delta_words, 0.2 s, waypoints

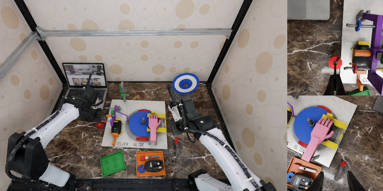R 155 678 378, -19 87 46, 93 0 38, 42. L -266 737 457, 1 95 31, 100 0 -2, 4. Camera 879, 0 76 65, 100 0 0

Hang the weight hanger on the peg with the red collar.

R right 0 L right 9 down 3 away 4 tipaway 0 close 4
